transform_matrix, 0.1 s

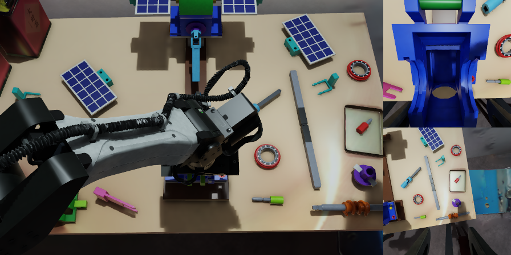R 295 -353 372, 40 -6 -91, -16 -99 0, 47. L 258 -19 150, 20 -2 -98, 0 -100 2, 93. Camera 12 -7 856, 41 0 -91, -1 -100 -1
right matrix: 0.902 -0.159 0.402 0.295 -0.147 -0.987 -0.063 -0.353 0.407 -0.002 -0.913 0.372; gripper: 0.047
left matrix: 0.980 0.001 0.199 0.258 0.005 -1.000 -0.022 -0.019 0.199 0.022 -0.980 0.150; gripper: 0.093

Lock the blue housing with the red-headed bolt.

right matrix: 0.847 -0.290 0.445 0.311 -0.243 -0.957 -0.161 -0.362 0.473 0.028 -0.881 0.340; gripper: 0.046
left matrix: 0.984 -0.008 0.175 0.248 -0.007 -1.000 -0.003 -0.014 0.175 0.002 -0.984 0.157; gripper: 0.094
